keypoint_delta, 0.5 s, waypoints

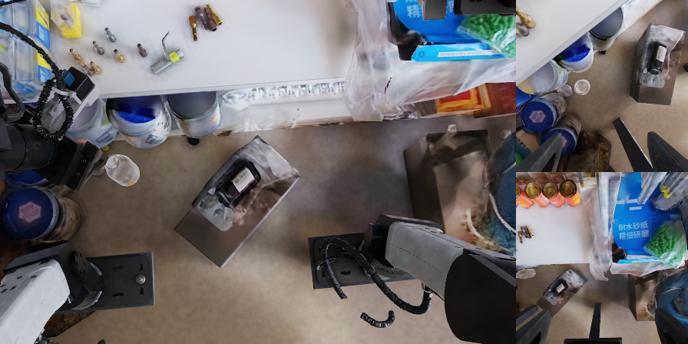R 236 403 288, -4 89 46, 100 1 7, 94. L -245 654 177, 27 93 27, 84 -9 -53, 79. Camera 1021, 4 98 21, 100 -4 0

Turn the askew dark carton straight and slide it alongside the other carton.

L513588492498494455562495493
